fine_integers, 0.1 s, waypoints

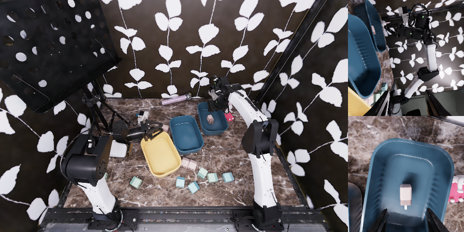R 546 -187 122, 36 9 -93, 26 -97 1, 54. L 355 120 194, 26 -96 3, -15 -1 99, 54. Camera -59 59 789, 64 -1 -77, 0 -100 1
54600,-18669,12192,-30201,-4001,-5855,5390,35517,12008,19444,15426,918,3311,5367

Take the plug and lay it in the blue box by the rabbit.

54741,-18721,13354,-30102,-3979,-6244,5350,35515,12009,19479,15485,937,3360,5428
